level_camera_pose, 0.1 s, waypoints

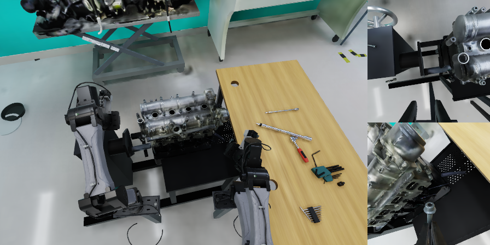R 187 802 358, -22 63 75, 77 58 -26, 5. L -298 670 404, -2 89 45, 100 -1 6, 24. Camera 981, -2 86 51, 100 2 0
R547701339478563575577558474005 L426668351498589545600499506024

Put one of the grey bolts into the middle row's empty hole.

R523688344442563551580537547000 L451663349536581546593470480024
